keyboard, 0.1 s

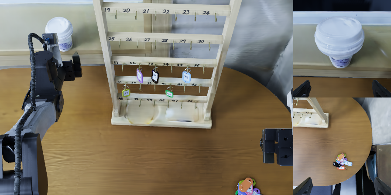R 274 645 275, -1 89 47, 100 1 0, 93. L -272 813 634, -4 37 93, 100 0 5, 93. Camera 947, -1 86 51, 100 2 0

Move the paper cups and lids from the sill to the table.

L> f1 w3
